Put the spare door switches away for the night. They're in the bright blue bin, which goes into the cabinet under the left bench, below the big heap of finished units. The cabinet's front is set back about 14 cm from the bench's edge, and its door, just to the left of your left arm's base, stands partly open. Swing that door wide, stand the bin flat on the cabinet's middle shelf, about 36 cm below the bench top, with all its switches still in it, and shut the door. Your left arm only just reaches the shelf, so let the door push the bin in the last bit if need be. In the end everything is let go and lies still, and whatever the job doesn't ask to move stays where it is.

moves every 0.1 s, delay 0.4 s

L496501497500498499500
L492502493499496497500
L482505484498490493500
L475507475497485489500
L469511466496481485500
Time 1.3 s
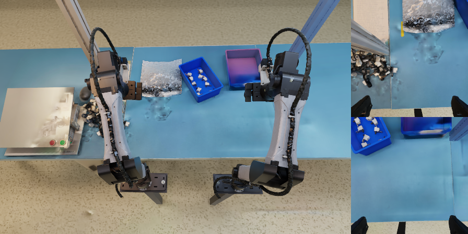C562 R576666363501589546600500498093 L450665365500586550600501498093

L468513462496479482500
L467517462496478480500
L468519465496479479500
L469521467496479478500
L469523470497480477500
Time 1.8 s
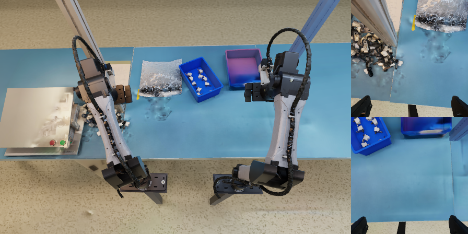C562 R576666363501589546600500498093 L438668359498588548598492519093

L468528470497480476500
L468529470498480476500
L468529469499480476500
L468529469500480476500
L468532468501479476500
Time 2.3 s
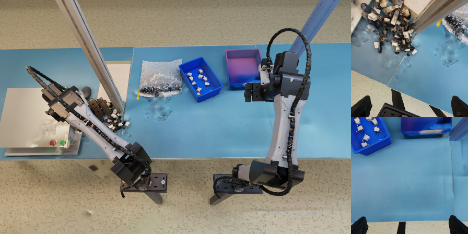C562 R576666363501589546600500498093 L419676343500590544580473554093

L469533467502479475500
L470534466502479475500
L470535466503479476500
L471535467503478476500
L470533468503477477500
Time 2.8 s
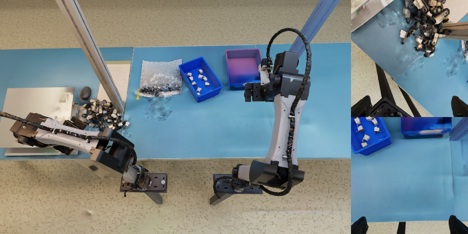C562 R576666363501589546600500498093 L400690328509589544548457577093

L469536470502476477500
L470539472502475477500
L472543478502474476500
L472545482502474476500
L473547488502473476500
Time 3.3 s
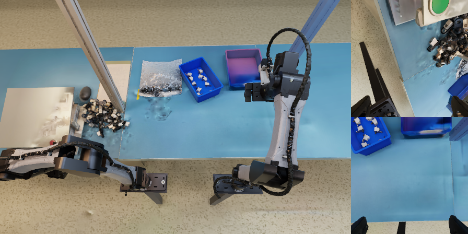C562 R576666363501589546600500498093 L386708311521585549509448585093

L474549493501473475500
L476551500501472474500
L477552505501472473500
L479553512500471473500
L481553517500471472500
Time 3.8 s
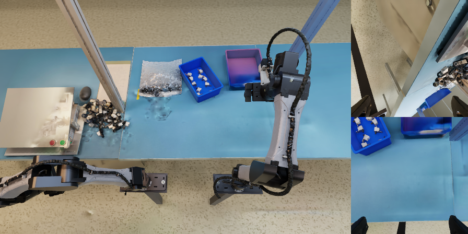C562 R576666363501589546600500498093 L373729301526578556469451582093

L482552525500471471500
L483551532500471470500
L486549541501473470500
L489546545501474470500
L492537541501476473500
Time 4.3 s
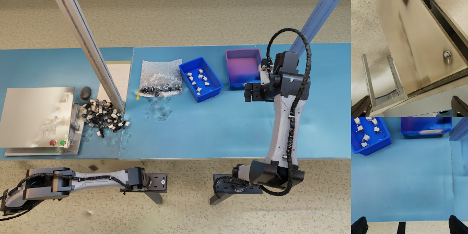C562 R576666363501589546600500498093 L363753301527572564434466567093

L495530535501478475500
L498518525501482479500
L499511518502486483500
L503504511502491487500
L506501507502494489500
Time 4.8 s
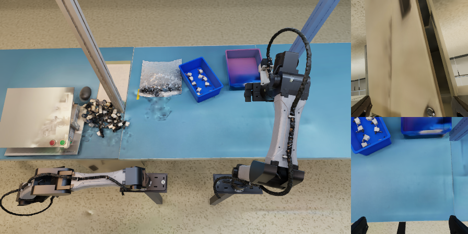C562 R576666363501589546600500498093 L356774315527566570412488545093

L508500505502496490500
L510500505503497491500
L511500505503498491500
L512501505503498491500
L511500504502499492500
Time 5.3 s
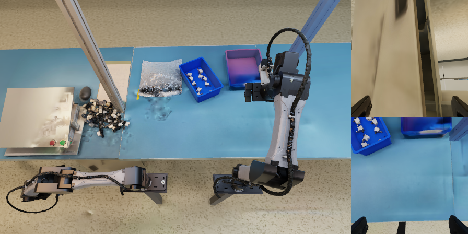C562 R576666363501589546600500498093 L353778319524564573406496534093

L510498503501499493500
L506496502501500496500
L503497501
L501498500
hold
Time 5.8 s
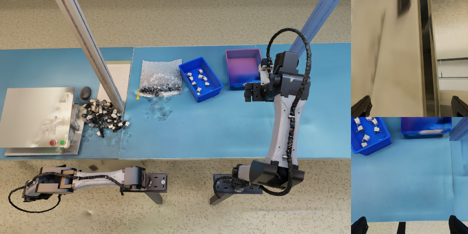C562 R576666363501589546600500498093 L355779320525561575405500532093

hold
hold
hold
L499501505500502501500
L500502511500504501500
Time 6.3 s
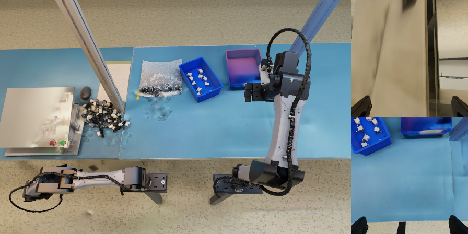C562 R576666363501589546600500498093 L356778320527560576405503532093

L503504521500507500500
L509506528500510499500
L515506528500511498500
L519504524499510498500
L519503515499508498500
L518503509499506499500
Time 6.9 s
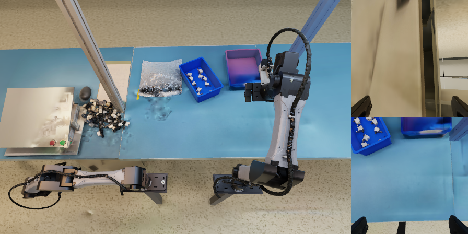C562 R576666363501589546600500498093 L355778324529560574406501535093

R500500505500499500460 L514502504499504500500
R500501509500499500460 L511500501499502502500
R499502523501497501476 L503495500499502506500
R497502534502495501500 L498490499500502509500
R494504550503493502500 L498488494499502508500
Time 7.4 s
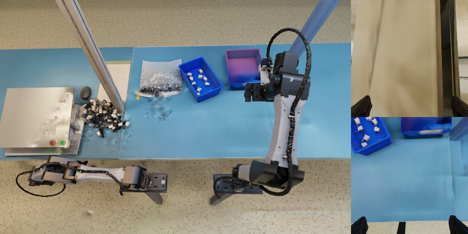C562 R576666363501589546600500498084 L363781334540558571411505546093

R490506560504491503500 L501488489499503507500
R487510567505489504500 L504487478498504505500
R484513569505489504500 L506485469497506504500
R481516568506488504500 L511482459496508503500
R479517567506488504500 L515478452495508502500
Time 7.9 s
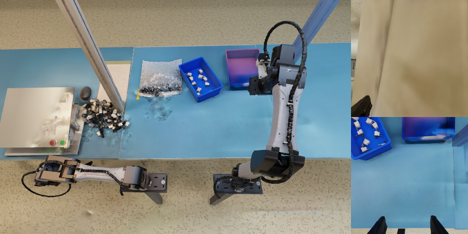C562 R576669373498590544600501501051 L367783334540558571411505546094

R477520565506488504500 L521475444495508502500
R476522564506488504500 L526473439494509503500
R473527561506488504500 L533473434494510504500
R472530559506488504500 L538474432493510505500
R470533557506488504500 L544476433493511505500
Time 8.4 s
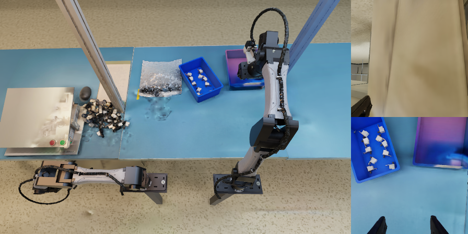C562 R570678399489589545599506512051 L370781323541560569413502549094

R469535556506488504500 L548479434493511506500
R467537552506488504500 L553484439493511506500
R466539549505488504500 L557487443493511507500
R467538542505489504500 L562489448493511506500
R468535538505489504500 L566490453493511506500
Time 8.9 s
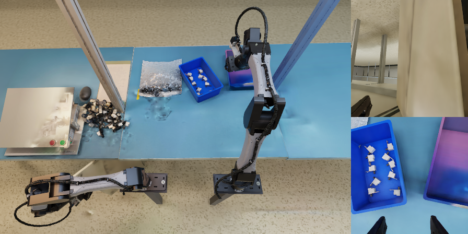C562 R561692421480587546597510524051 L385774300542563565415504552094

R472529528504491504500 L571491460493510505500
R476522524504492504500 L572494464493509505500
R481515517503493503500 L563497468492508506500
R484511513503494502500 L555499473492508506500
R487507508503495502500 L539501479492508506500
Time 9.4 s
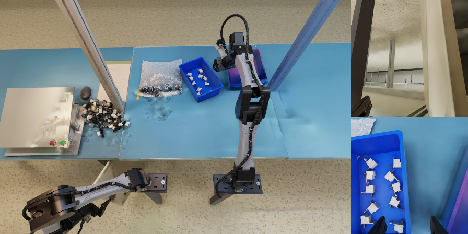C562 R550710437472585545593513535051 L408769283541568561416502554094

R489505505502496502500 L527502483492507506500
R490505503501496502500 L513502485493506505500
R491506501500497501500 L506502487493505504500
R491507500499497501500 L502501489494504503500
R492507500499497501500 L502500490495503502500
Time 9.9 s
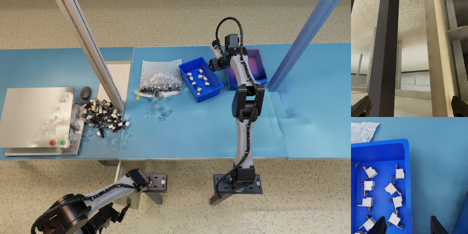C562 R546714442468583547591513539051 L431767278540570559417501555094

R492507500499497501500 L502499492495503502500
R495505500 L502499492496502502500
R498501500 L502499493496502502500
R500497501 L502500495
R500496501 L502500498
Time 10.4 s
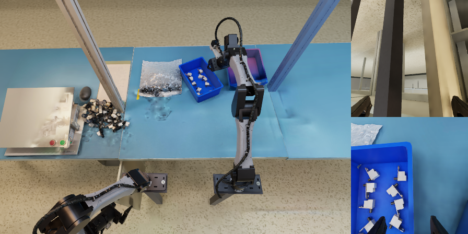C562 R544715443467582546591514540051 L433767276540572556418501558094

R501496501
R501498500
hold
hold
R501509499498500499500 L495496497
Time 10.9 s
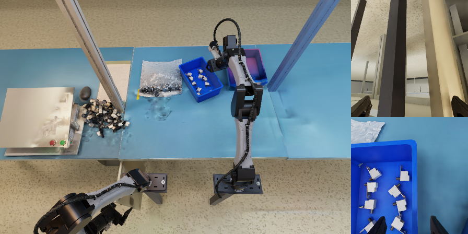C562 R543716443466582546590514542051 L434767274540575552419502559094

R502518499497500499500 L490491494500499499500
R503535499494500497500 L477478487501500502500
R503551498492500496500 L466465483502500504500
R504551497491500496500 L458451488504500509500
R504543496493500496500 L456443497507500512500
R503525497496500496460 L459440519511500515500
R503511498498501497460 L460440534514500517500
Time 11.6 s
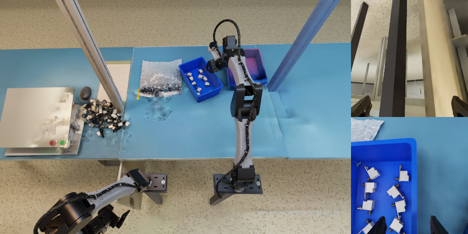C562 R543720443466583544590515542051 L430765270538578550420501560094

R502507498499501497468 L463443550516500518500
R502507498498501498488 L462445557517499520500
R502504498498501498495 L464448563518499521500
R502501498498501498495 L468450568519498521500
R502491498498501498495 L474453571520498520500
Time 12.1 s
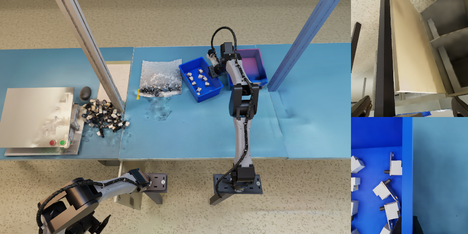C562 R544731442467586539590515542009 L413746267523584550422485561094

R503482498 L476453572520498519500
R498463494499505498495 L478453571520498519500
R494445490499509499495 L478453570521499520500
R481430483500518501495 L481453569522500521500
R471412479503526502495 L484452569523501520500
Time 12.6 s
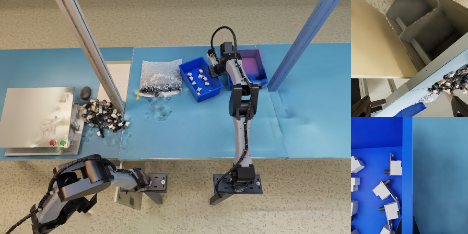C562 R544731442468587538590515542006 L401728289503579561434456561094

R464406471505534502495 L489450569525503520500
R463406466507539502495 L493448569526505520500
R468420460507543502495 L499450567527508518500
R475436456506546502495 L503450565527510517500
R482453449505548502495 L507456559526512515500
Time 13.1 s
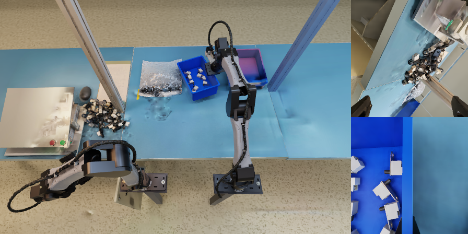C562 R539721437478591536595512528006 L397712315489566574451431554094

R486460444506549501495 L511460555525514514500
R490465438507549501495 L514466549524516512500
R492464435509548501495 L518470546523517511500
R496467433511547501495 L522474541521518511500
R500471433511546500495 L526476539520519511500
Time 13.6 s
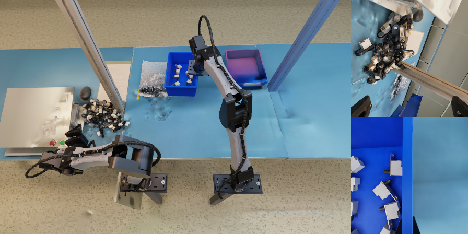C562 R521702416500591541598509481006 L402698341489542590473412538094

R504476434511544500495 L530477535520519511500
R508481436510542499495 L533479532519520510500
R512482444510538499495 L538483528518521509500
R515481452510533498495 L541485526518522509500
R517479467511526498495 L548488522517524508500
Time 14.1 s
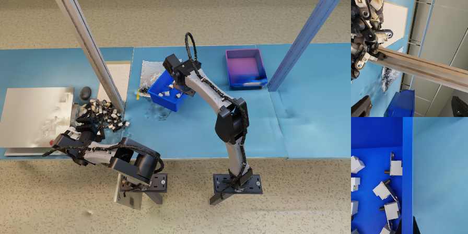C562 R513700390519591537583506444006 L410696356503527596482405527094

R519477478511520498495 L554488519516526508500
R520476489510514497495 L561487515516528508500
R520475495510509497495 L567488511516530508500
R519475498509506496495 L569490504514531506500
R518475499509504496495 L568489498513531506500
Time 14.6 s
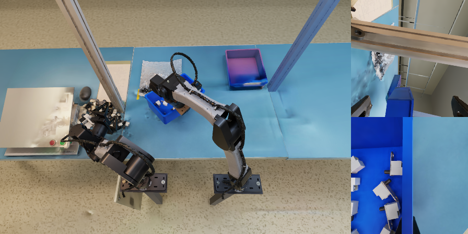C562 R510703370531591529559506419006 L427698366526514596489402517094

R517475499508503496495 L559486494512528506500
R517476500508502496495 L551487492510525505500
R516478500507502496495 L536490492508519504500
R512485501506501496495 L526493493506515503500
R508494502503501496495 L516495494505510503500
